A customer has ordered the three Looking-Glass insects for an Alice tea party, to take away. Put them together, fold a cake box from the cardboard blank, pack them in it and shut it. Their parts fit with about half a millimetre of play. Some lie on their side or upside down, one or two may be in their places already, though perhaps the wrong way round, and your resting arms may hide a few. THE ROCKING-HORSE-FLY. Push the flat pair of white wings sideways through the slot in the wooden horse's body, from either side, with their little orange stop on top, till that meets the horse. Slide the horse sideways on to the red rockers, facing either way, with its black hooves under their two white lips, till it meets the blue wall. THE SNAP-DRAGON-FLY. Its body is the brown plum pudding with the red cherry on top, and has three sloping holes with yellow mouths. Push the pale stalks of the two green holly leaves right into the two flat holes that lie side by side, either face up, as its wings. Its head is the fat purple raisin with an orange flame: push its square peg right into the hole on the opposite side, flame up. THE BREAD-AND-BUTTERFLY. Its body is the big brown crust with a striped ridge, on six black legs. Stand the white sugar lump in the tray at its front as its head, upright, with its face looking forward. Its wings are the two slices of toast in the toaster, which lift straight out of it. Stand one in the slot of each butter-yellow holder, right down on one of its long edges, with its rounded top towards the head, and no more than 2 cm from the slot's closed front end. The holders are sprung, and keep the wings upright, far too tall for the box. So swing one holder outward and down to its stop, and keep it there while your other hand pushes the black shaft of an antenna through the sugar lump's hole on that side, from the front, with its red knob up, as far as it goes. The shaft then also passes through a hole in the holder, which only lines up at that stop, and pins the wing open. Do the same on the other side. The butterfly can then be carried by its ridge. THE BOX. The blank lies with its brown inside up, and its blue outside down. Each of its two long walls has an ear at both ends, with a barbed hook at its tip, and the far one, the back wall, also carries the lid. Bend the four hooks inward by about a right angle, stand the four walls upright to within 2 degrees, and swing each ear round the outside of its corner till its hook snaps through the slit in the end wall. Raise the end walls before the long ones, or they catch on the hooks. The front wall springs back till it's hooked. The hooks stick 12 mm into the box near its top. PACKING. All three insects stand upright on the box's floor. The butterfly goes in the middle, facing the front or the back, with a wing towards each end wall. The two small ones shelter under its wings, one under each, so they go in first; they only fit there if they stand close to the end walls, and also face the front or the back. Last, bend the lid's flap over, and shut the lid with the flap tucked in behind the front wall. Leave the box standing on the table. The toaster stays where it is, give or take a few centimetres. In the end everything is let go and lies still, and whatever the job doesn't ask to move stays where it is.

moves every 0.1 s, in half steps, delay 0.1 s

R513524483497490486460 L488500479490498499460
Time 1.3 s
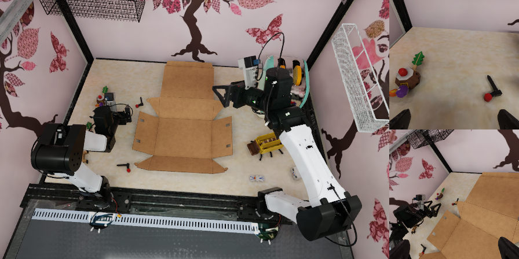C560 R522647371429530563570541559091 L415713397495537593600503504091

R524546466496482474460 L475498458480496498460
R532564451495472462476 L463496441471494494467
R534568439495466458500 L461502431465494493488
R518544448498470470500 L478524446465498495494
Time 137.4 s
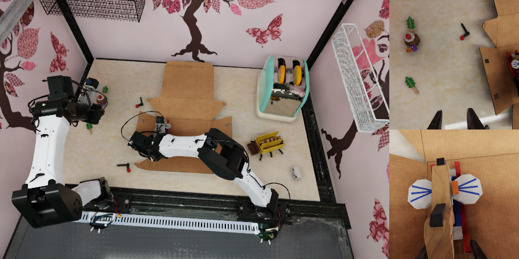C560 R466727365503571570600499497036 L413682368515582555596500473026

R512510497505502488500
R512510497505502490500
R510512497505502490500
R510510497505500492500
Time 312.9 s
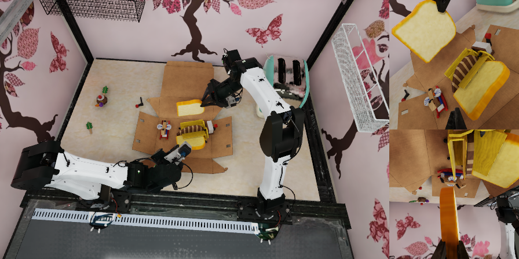C560 R506685379430571494517508402012 L485697342534534588571552453000

R488518479484496505500
R493512483488496503500
R497504486492498503500
R495500488494498502500
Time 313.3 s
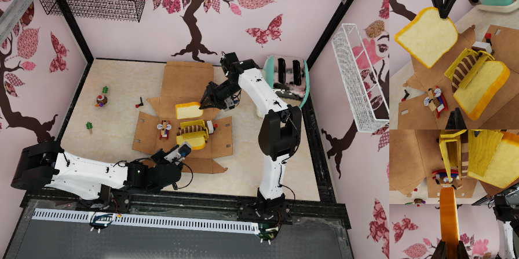C560 R505687378430570490518504402012 L485697342534534588571552453000

R497500488494498502500
R497500488494498502500
R497500490494498502500
R497500490494498502500
R497500490494498502500
R497500490494498502500
R497500490494498502500
R497500490
R497502492
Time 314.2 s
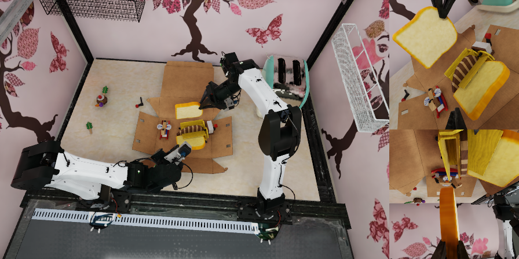C560 R505687377429570489519503402012 L485697342534534588571552453000

R498502496
R498504496
R500504498
R500502498
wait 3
R498516500496498498500
R498526500494498496500
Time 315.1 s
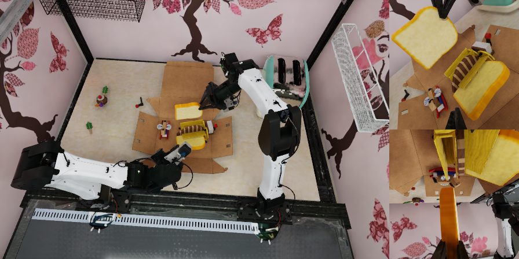C560 R505687377429569488519502402012 L485697342534534588571552453000

R498532500494498494500
R498522500496498494500
R500518500498498494500
R502518500498498494500
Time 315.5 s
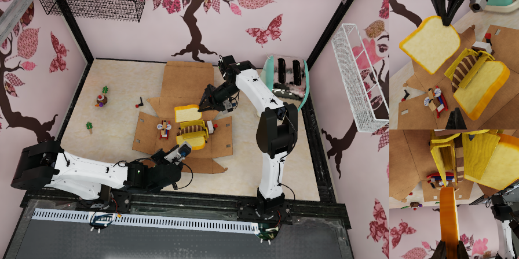C560 R504691377430570484520498402012 L485697342534534588571552453000

R502518502498498494500
R502520504497500492500
R502520504497500492500
R502514504499500492500
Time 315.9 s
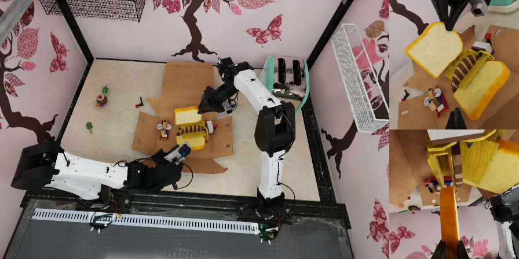C560 R504694377431570482520495402012 L485697342534534588571552453000

R504508504502500494500
R504504504502500494500
R504500504
R504500506
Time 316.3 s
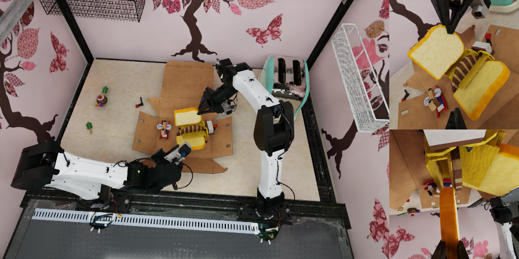C560 R504695377431570481521493402012 L485697342534534588571552453000

R504500506504500496500
R504498506504500496500
R504498506504500496500
R504498506504500496500
R504498506504500496500
R504498506504500496500
R504498506506500496500
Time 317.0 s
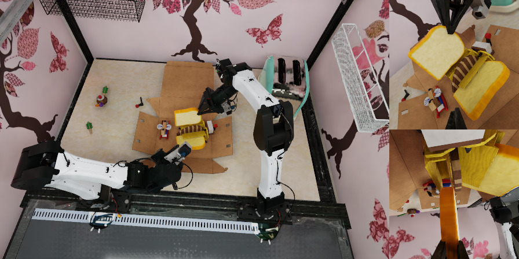C560 R504696376432570480521493402012 L485697342534534588571552453000

R504500506
R502500504
hold
hold
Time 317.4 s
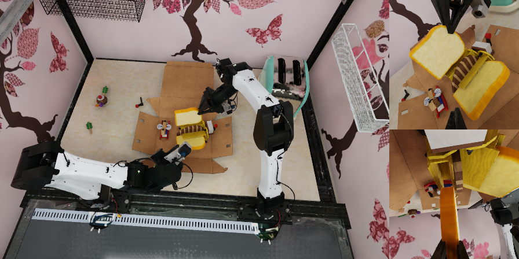C560 R504696377432571481520493402012 L485697342534534588571552453000

hold
R500504502
R500510502506500502500
R500512502506500502500
R500510500
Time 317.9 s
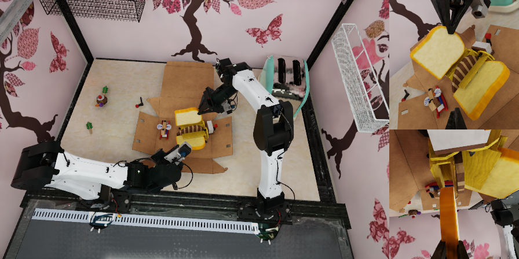C560 R504697377433572482520494402012 L485697342534534588571552453000

hold
R500496500
R502496498
R502496496
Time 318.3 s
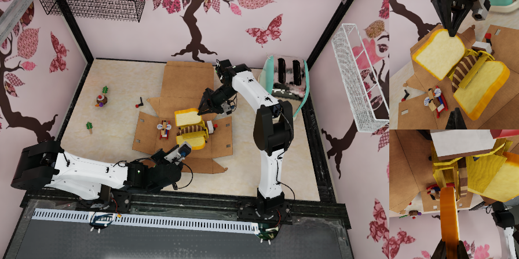C560 R504698378433572482520495402012 L485697342534534588571552453000

R502496496
R502494496
R502494496
R502494496
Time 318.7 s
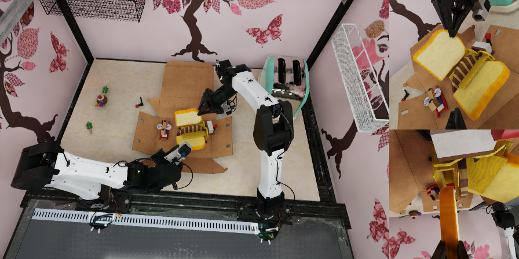C560 R504698378433572482520495402012 L485697342534534588571552453000

R502492496
R502490496
R502490496
R502490496
R502490498
R502490498
R500490498
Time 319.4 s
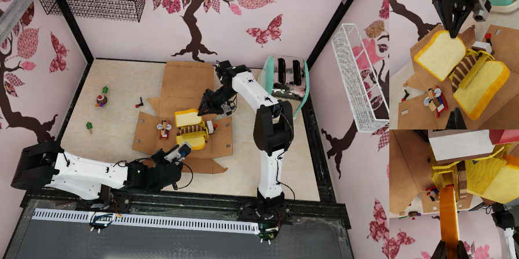C560 R504699377433572482520495402012 L485697342534534588571552453000

R500490498
R500490498
R502496498
R502502498
R502506498
R502510500
R502512502
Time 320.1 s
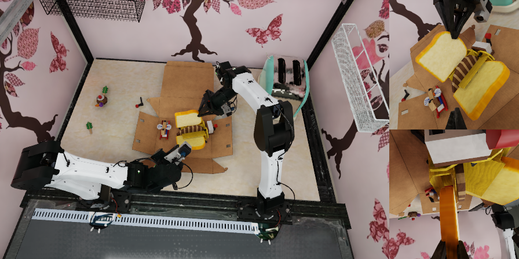C560 R504700377433572482521495402012 L485697342534534588571552453000

R502510502
R502506500
hold
hold
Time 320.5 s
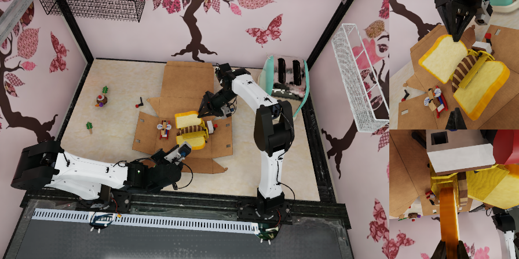C560 R504702377433572482521495402012 L485697342534534588571552453000

R502496500
R502496500
R502496500
R502496500
R502496500
R502496500
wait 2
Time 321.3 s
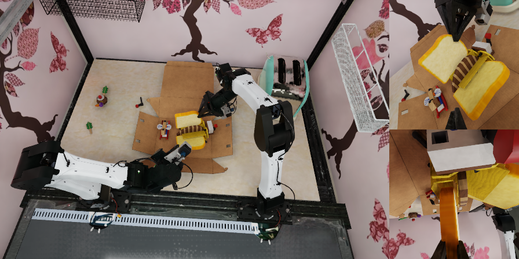C560 R504701377432572483521496402012 L485697342534534588571552453000

hold
R502506500
R500512500
R500516502502500500500
R500520502
R500520502
R500520502
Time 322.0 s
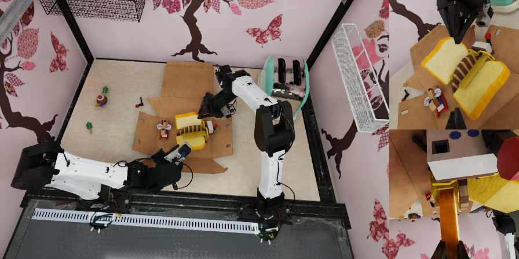C560 R504704377432572483521497402012 L485697342534534588571552453000

R500514502
R498510502
R498506502
R500504502
